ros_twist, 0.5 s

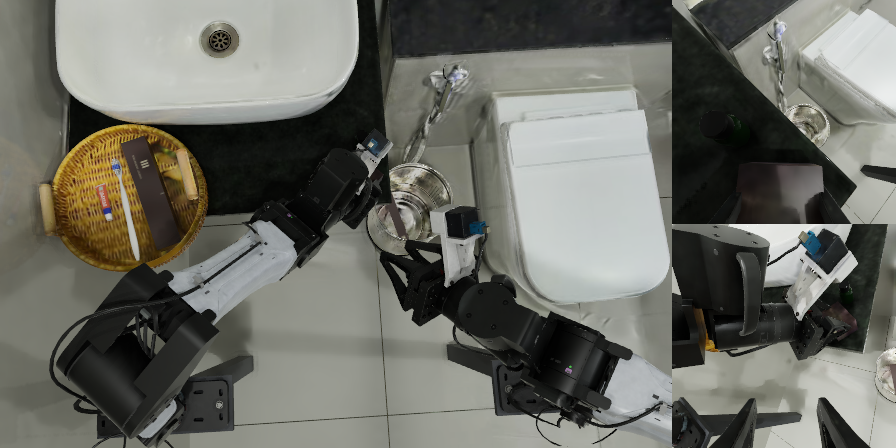R 201 -53 162, 62 60 -51, 35 -79 -51, 45. L 348 -17 30, 51 -45 -73, -69 -72 -3, 47. Camera 127 37 837, 18 -1 -98, -5 -100 0

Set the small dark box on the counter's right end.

right_twist: {linear: {x: 0.000, y: 0.001, z: 0.001}, angular: {x: 0.01, y: -0.01, z: 0.01}}
right_gripper: {position: 0.046}
left_twist: {linear: {x: 0.000, y: 0.001, z: 0.000}, angular: {x: 0.00, y: 0.00, z: 0.00}}
left_gripper: {position: 0.046}
